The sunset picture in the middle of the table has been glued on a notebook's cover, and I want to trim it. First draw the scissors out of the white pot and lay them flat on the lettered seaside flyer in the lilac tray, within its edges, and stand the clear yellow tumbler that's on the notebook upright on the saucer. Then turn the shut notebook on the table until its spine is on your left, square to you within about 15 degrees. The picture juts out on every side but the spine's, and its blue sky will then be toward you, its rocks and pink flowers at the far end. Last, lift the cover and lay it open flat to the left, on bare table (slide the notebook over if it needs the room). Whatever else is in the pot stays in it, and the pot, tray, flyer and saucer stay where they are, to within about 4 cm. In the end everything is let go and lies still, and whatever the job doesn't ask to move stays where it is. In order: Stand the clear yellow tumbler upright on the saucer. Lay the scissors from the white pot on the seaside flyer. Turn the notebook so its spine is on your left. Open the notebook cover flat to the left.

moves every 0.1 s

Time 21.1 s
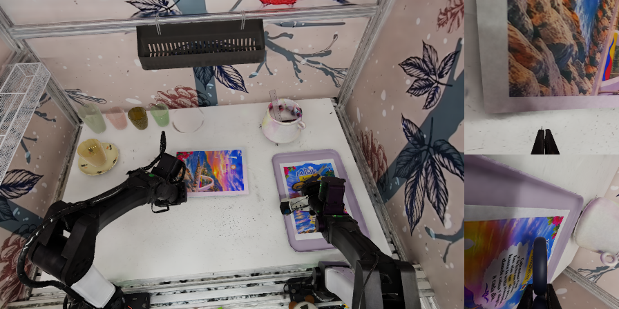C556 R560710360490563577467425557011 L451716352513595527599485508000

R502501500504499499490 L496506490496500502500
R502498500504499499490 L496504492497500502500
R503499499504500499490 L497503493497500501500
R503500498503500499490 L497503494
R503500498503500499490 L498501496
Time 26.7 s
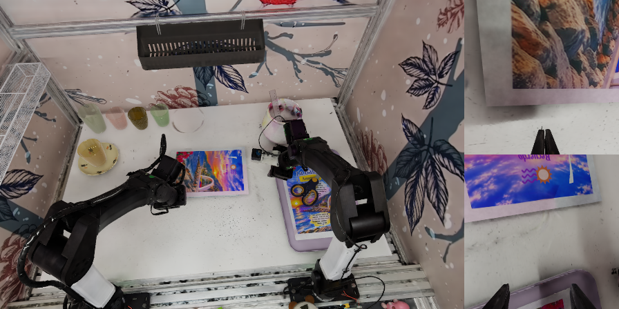C556 R529707378461588527516478596054 L450718349512596524599486508000

R470504512487502510500
R469505510486503510513
R467504511485503511513
R462503519484503512507
R469505511486502510500
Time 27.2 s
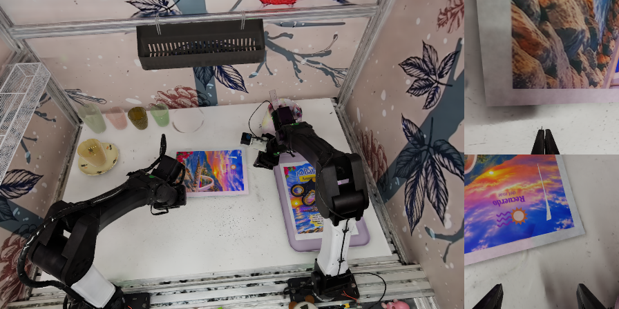C556 R518707389451585521521488597066 L450718349512596524599486508000

R470505508485502510513
R468505509484502510513
R462504517484502512507
R469506509485502509500
R469508505483502509512
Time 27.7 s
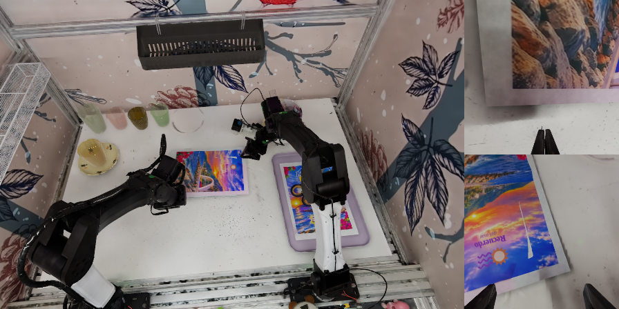C556 R507707399443580515525499597081 L450718349512596524599486508000

R470508505483502509512
R469507509484501510507
R472510504485501509500
R478515497485501507500
R482517493486500505500
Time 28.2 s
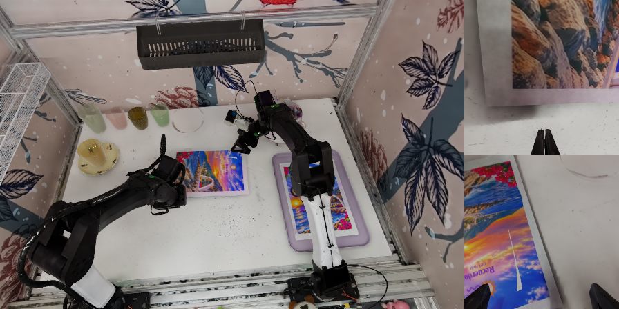C556 R499708407435576511527509596091 L450718349512596524599486508000

R484518492488500504500
R486518492490499503500
R488516491491499502500
R489515492492499502500
R490515492493499502500
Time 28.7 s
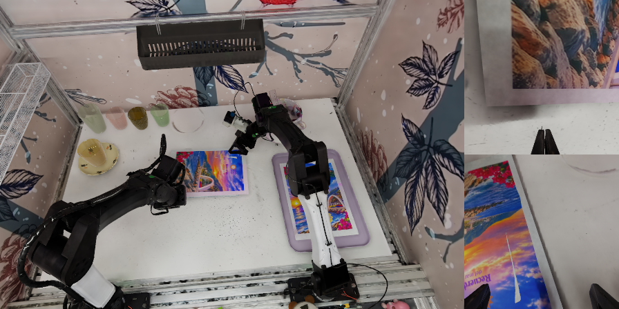C556 R498711407434575508528514595091 L450718349512596524599486508000

R491516492493499501500
R491516492494499501500
R491516491494498501500
R491514491494498501500
R492514490493498501500
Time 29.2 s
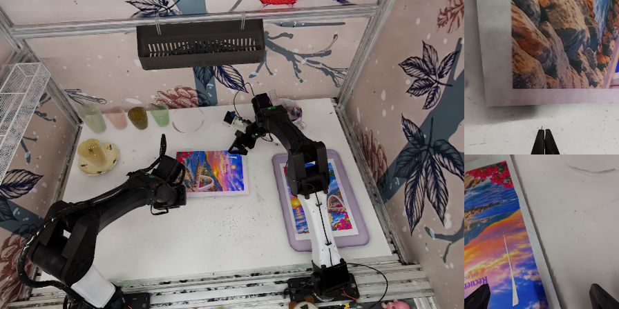C556 R497712408434574508528514595091 L450718349512596524599486508000

R492514489493498501500
R492513489493498501500
R492512490494498501500
R493511491494499500500
R496506493496499500500
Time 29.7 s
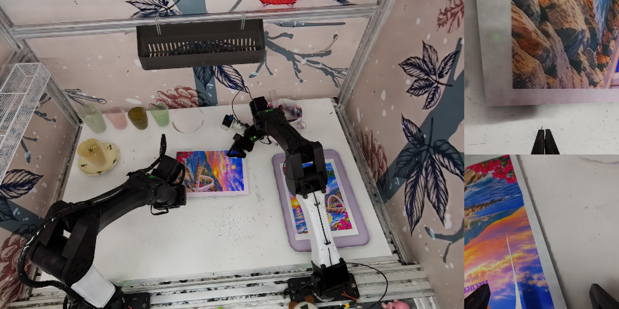C556 R495716405433575504527519595091 L450718349512596524599486508000

R499500496
R500496500
R501496502
R501496502
R501498501
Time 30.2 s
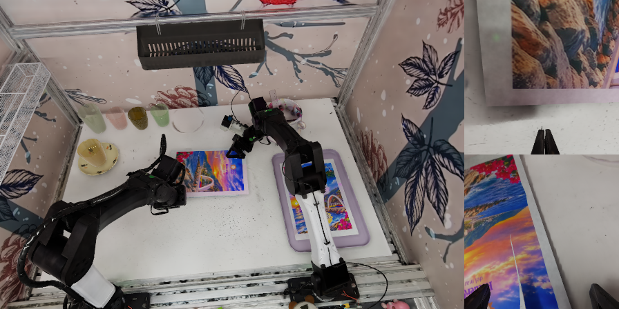C556 R495716405433574503526520594091 L450718349512596524599486508000

hold
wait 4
R499505499 L500504501
R496510498 L499508501
R496513497 L500512503
R496512496 L499516503
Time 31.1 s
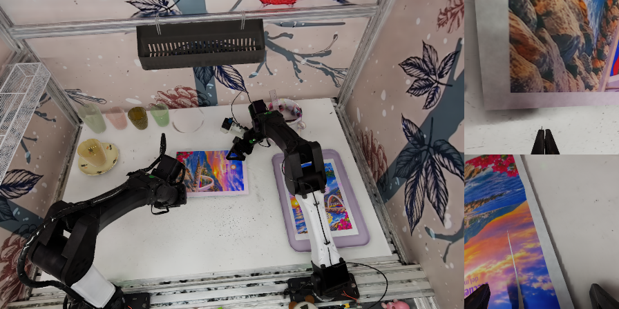C556 R495719404433574502527521594091 L450718351513596526599485508000

R496507493 L499517505
R496505489 L498518507497500502500
R499504483500502499500 L494517510496500502500
R502504478498504498500 L492512514497500501500
R507504475498509498500 L489509515
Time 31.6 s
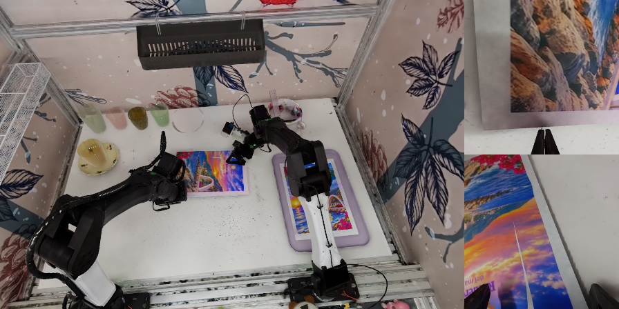C556 R495720400431573506528519594091 L449719355512596526598485509000

R510504475498513497500 L487510512496501500500
R512504473498516497500 L486511511495502500500
R513504473498519496500 L485512511494503500500
R512505472498521496500 L485512512494503500500
R511505473498522496500 L486512513493503500500
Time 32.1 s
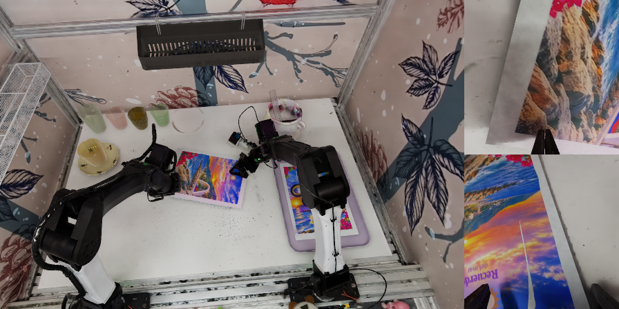C556 R500720387434574516544520587091 L443719362512596527598485510000

R510505474498523497500 L488513514493503499500
R509504475498523497500 L490513515493503499500
R508504474498523497500 L493513515493503499500
R507504475498524497500 L495513516493503499500
R505505475498524497500 L498513518493503499500
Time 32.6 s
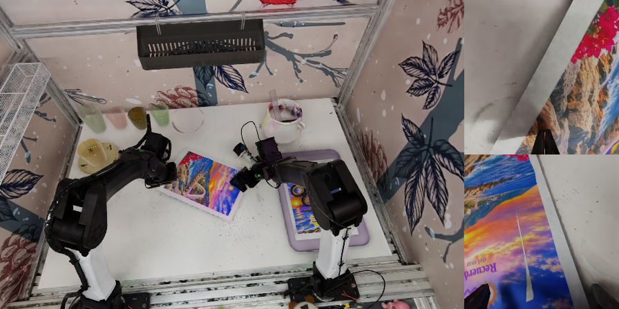C556 R503720375441575530564520574091 L440718372513596525598484510000

R504505475498524498500 L499514518493503498500
R504504476498524498500 L501514519493503498500
R504504476498525498500 L503515518493502498500
R503505477498525498500 L506515518493502498500
R503505477498525498500 L509516518493502498500
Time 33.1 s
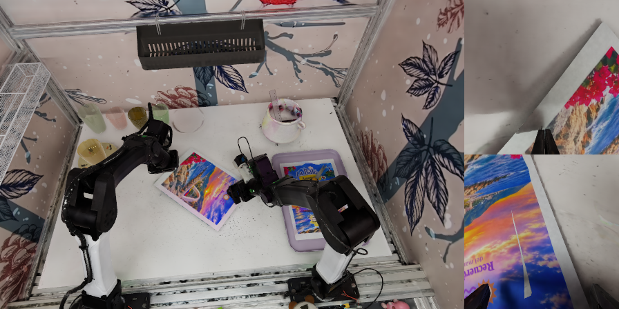C556 R501720365451576542580520556091 L442717384516596525598481508000

R503504478498527498500 L512516518493502498500
R503504478498528498500 L515517517492502497500
R503504480498530499500 L519518515492502497500
R504504481499532499500 L522518513491502497500
R505504484499531499500 L522519508491501497500
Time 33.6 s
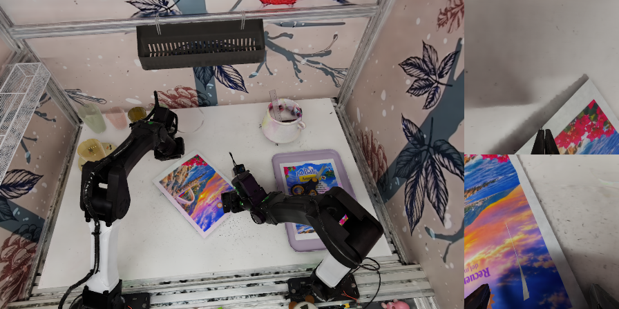C556 R498720356465577553593521531091 L447716397519595525597478507000

R505504485499529499500 L524520504491501497500
R507504489499525498500 L519521498490501497500
R507504491499521498500 L514521496490501498500
R509503495499515498500 L505521493491500498500
R511502498500510497500 L499520490491500499500
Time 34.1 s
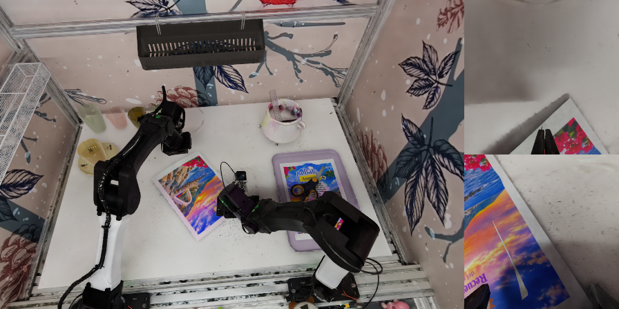C556 R497719352476577559597522510091 L453716401522595523597476507000

R516499501500507497500 L491515489492500499500
R521496502500505497500 L486509489493500500500
R525492510499503502494 L476500487494500500500
R525487517500501507494 L466490485495501500500
R519486518501500508500 L470486485496501499500
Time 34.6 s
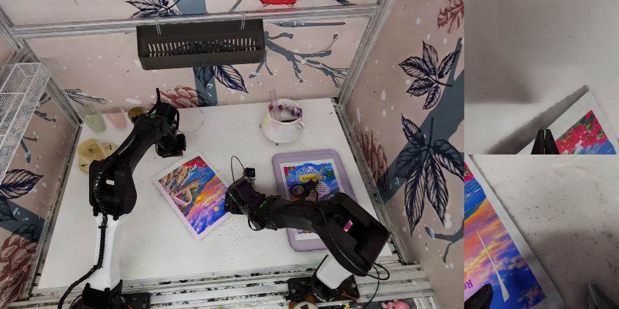C556 R504718354476579556596526504086 L446716397521596518597477509000

R512484520502497511492 L470480484500502500500
R508483523502495514492 L470480481502503500500
R507482525502495514500 L472485478501504501500
R506482526503495515493 L468488481504504501500
R502482525504493516493 L465491481506503502500
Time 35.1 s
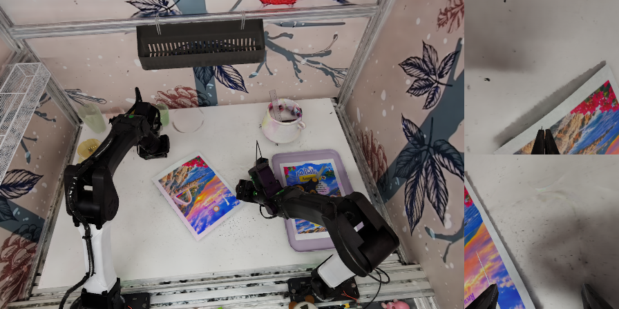C556 R509716361463577552591542503074 L434708389520596520597478508000

R500481527504493517500 L464493478506504503500
R500483529504494517493 L463491480508504504500
R497487530504494517493 L463490483509504504500
R495487530505493518500 L463492482509504504500
R495488531505494518493 L462493482509504505500
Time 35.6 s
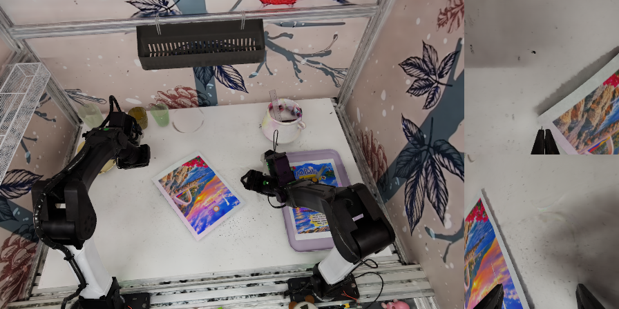C556 R512715369446570546580560503064 L419704379516595527598482505000

R495488531506494518493 L462493481508504505500
R494488531506494518500 L462493481508505505500
R494489531506495519494 L462493481508505505500
R495490531506495519494 L463493480508505505500
R496490531506496518500 L464494479507505505500
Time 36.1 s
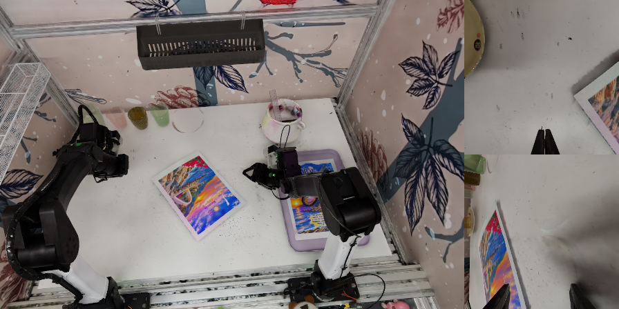C556 R511716377429557541564576504053 L404699370510593536599488503000

R496489527506497515500 L465494479507505504500
R497491522505497512500 L465494479507506504500
R498492518505498510500 L466495479507506504500
R500492515505499507500 L469495480507507503500
R501493512505500504500 L474496482507507503500
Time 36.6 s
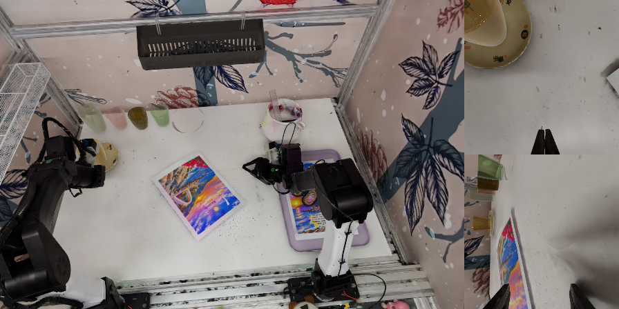C556 R510716381421547539553585505053 L388695360504590543600495501000

R501493511505501502500 L480497486506507502500
R501494511505501501500 L485499489505506501500
R501495511505501500500 L489500492504506500500
R502495511505501500500 L494503494503505499500
R502495510505501500500 L496503495502505499500
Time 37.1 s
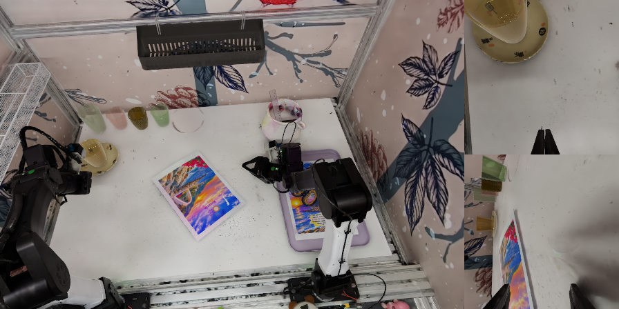C556 R510715383420545539552585507053 L381693356502588548600499498000

R502496507504501500500 L497503496502504499500
R501499504 L496503495502504499500
L496503494502503499500
L496503495502503499500
L497503495502503499500
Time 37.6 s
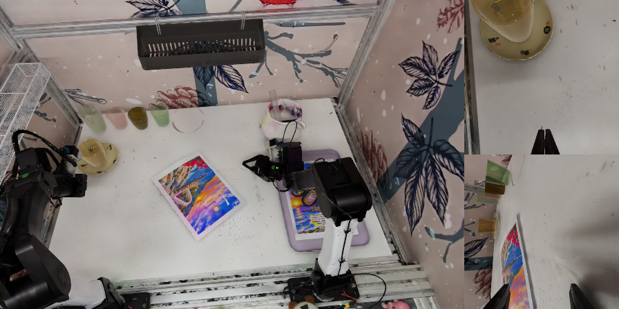C556 R510714384420544541551586509053 L378692354501587549600501497000

L498503497502503498500
L500504498502503498500
L502505499501503498500
L503505500501503498500
L504505500501502497500
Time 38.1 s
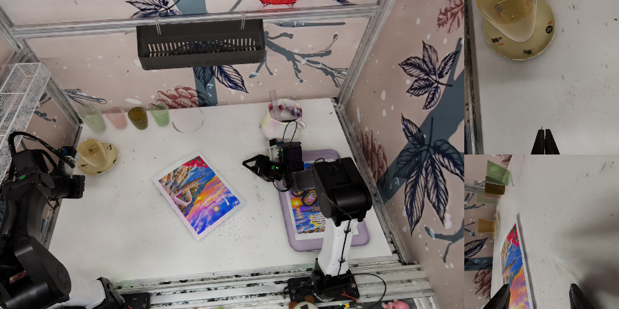C556 R510714384420544541551585509053 L377692353501587550600501496000

L504505500501502497500
L503504500
L501502500
hold
hold
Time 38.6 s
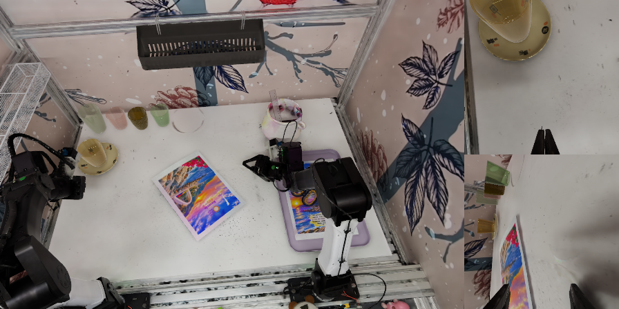C556 R510714384420544541552585509053 L378693353504586551600499494000

hold
hold
R498500497501499498500 L506504501500498499514
R497500494502498496500 L513506503500495499508
R494499489503496492504 L526509506500490497517
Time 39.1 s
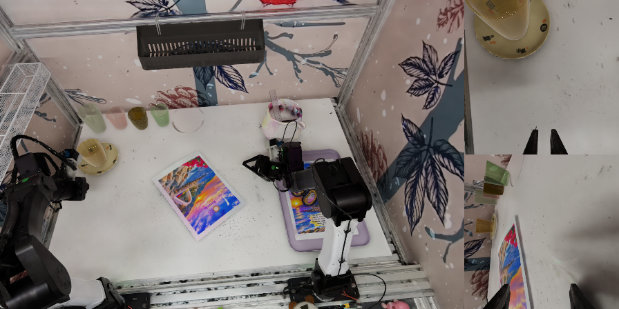C556 R511715384421545542553584510054 L380695353505586550600497496011

R493498484504495488500 L535508510501486497509
R490495482505494488500 L532505511502484497508
R488493479506493487507 L529505512503480497517
R490497477506493486507 L528506513503478496517
R491500475505493485500 L529507514503476496509
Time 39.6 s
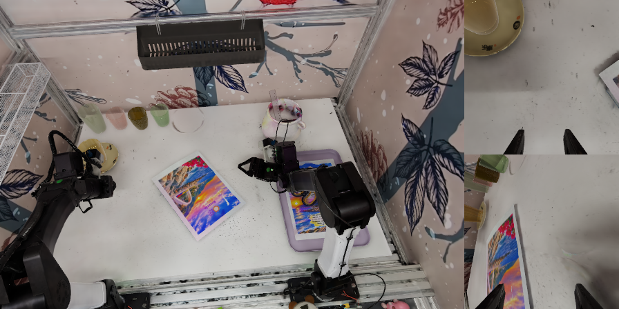C556 R507713380425552541563574522063 L397700356503586551599492509035

R492502473505493484507 L532508515503476496517
R492502472505493484507 L531508515504475496517
R493503472505494484500 L530510515503475496510
R494502473505494484507 L529513514502474496517
R494503473505494484507 L530515514501474496517
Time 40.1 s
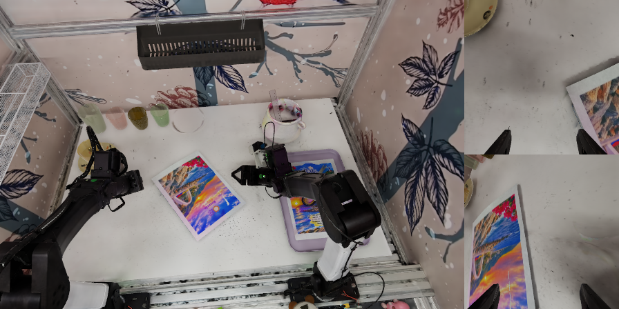C556 R503712373432561540573559534074 L414704361498585552595485528063

R495502474505494484500 L529514514502474496509
R495503473505494483506 L530512516503474497516
R495503473505494483506 L530508519505474497516
R497503474505494483500 L528504520506475497509
R497504472505493482507 L525507519506477497508
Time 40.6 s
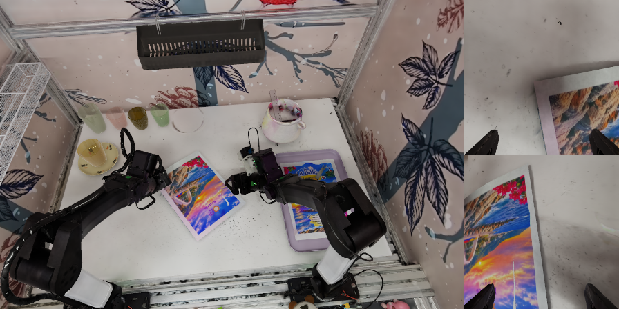C556 R499711366440569540578541546083 L429711364492586550585480548084

R497504471506493481507 L521510517505479498508
R499504475504495484500 L513509514504483500505
R500507478504496486500 L507512511503487501500
R503511482503498488500 L501512510503491502500
R503511483502498490500 L500511510503493502500
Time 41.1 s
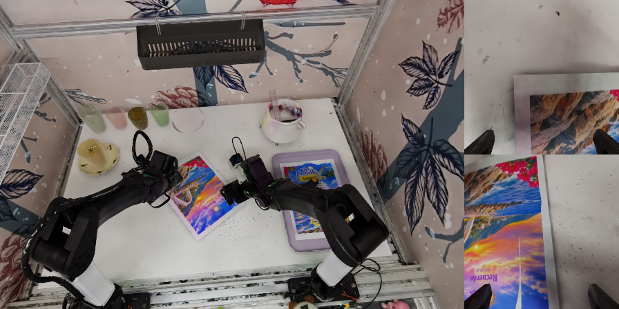C556 R496713360449575542580524555088 L436716367488586550577477559090

R503513485501499493500 L499509508503495503500
R503513488500500496500 L498507506503496503500
R503514489 L497506505502496504500
R501513491 L497509503501497504500
R499512492 L496510500500497504500
